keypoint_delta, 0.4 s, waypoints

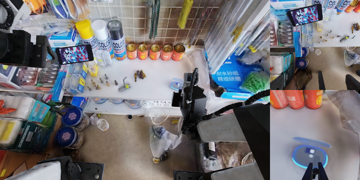R 187 547 286, 8 51 86, 100 -1 -8, 9. L -264 261 235, 2 89 45, 100 1 -8, 94. Camera 575, -3 89 46, 100 4 0

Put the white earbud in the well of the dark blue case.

R501492504501493503492493504 L500500500
